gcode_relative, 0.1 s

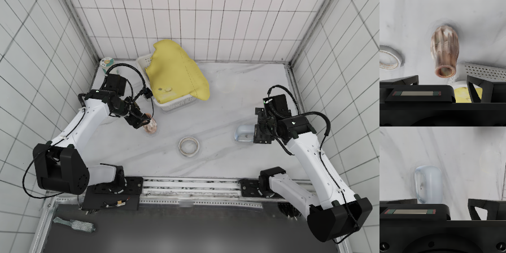R 213 -256 177, 52 7 -85, 85 -3 52, 85. L 259 213 160, 31 -38 -87, 77 64 0, 78. Camera -200 3 887, 49 1 -87, 2 -100 0

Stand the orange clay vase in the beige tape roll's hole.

T1 G91 G1 X0.0 Y0.0 Z0.0 A0.0 B0.0 C0.0 S85.4
